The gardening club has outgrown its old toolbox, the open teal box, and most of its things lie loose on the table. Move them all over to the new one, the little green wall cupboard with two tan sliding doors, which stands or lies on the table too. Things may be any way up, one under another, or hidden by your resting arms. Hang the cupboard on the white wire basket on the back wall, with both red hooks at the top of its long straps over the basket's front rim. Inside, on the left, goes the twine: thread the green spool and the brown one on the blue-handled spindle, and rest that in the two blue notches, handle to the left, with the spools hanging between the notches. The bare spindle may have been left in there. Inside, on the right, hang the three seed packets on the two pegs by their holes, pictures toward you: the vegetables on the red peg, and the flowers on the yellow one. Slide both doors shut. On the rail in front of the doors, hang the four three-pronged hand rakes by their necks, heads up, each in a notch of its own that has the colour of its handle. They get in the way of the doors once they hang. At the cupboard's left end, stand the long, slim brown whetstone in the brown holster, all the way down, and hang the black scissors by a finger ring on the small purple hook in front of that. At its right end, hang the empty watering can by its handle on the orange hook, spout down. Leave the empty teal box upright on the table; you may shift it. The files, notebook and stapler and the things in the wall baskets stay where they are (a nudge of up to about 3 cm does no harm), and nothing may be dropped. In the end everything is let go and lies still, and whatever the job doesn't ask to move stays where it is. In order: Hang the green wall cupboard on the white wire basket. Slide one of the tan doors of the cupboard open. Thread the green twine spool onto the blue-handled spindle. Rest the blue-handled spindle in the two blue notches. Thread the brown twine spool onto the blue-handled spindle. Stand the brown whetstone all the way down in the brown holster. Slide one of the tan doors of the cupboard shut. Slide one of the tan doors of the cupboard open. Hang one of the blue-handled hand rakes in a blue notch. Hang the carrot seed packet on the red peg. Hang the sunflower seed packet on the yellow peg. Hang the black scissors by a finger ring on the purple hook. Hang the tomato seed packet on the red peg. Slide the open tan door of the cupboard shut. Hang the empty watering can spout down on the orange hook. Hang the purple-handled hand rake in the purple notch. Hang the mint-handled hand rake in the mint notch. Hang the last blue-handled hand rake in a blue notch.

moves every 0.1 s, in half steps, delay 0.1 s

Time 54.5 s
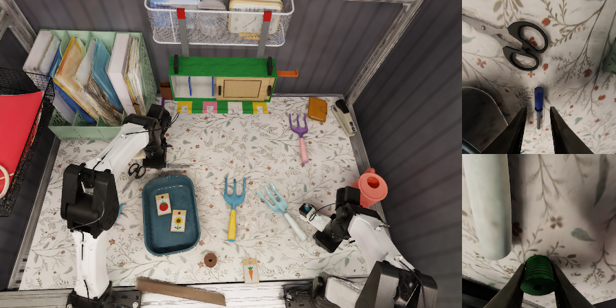C562 R584722294499600498570502571037 L447716356497600504496496600037

L497518507
L498518506497502501500
L497518503
L496520505496502500500
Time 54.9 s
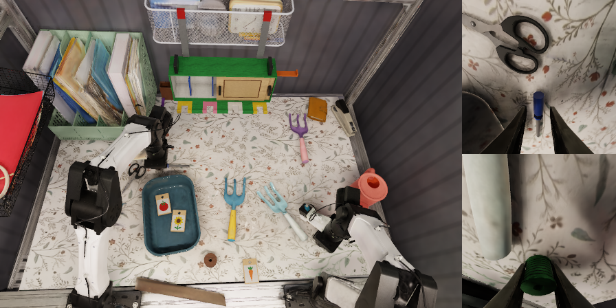C562 R584722294499600498570502571037 L447719356496600502496498600037

L496520505
L496518505
L496512500
L497508503
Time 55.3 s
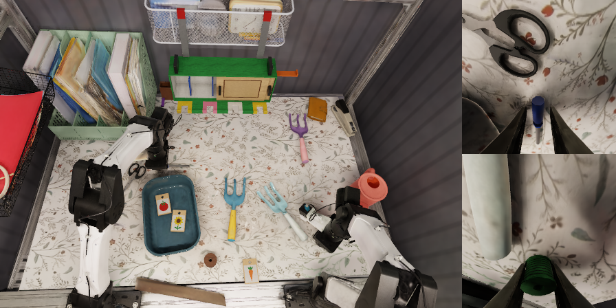C562 R584722294499600498570502571037 L447722357496600500496499600037

L497506503
L497506503
L497506503
L497506503
L497506503
L497506503
L497504501
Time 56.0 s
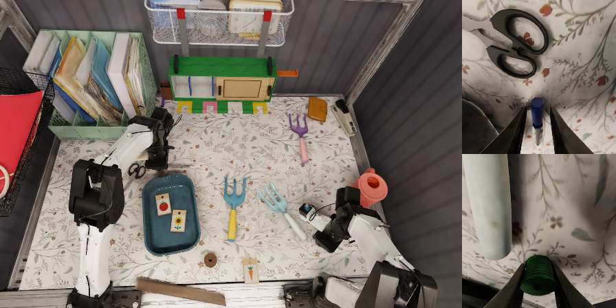C562 R584722294499600498570502571037 L447722357496600501497499600037

hold
hold
hold
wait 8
L500500500497500501463
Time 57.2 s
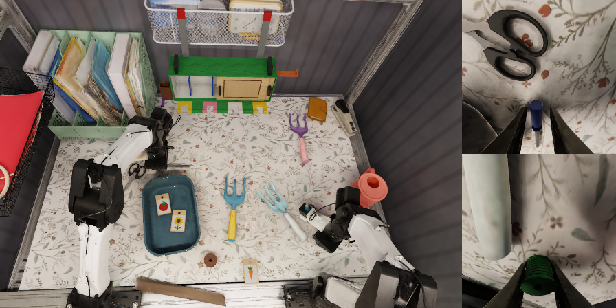C562 R584722294499600498570502571037 L446723357496600501497499600037

L500500500497500501463
L500498500499500502484
L500498500500500500486
L500498500500500500486
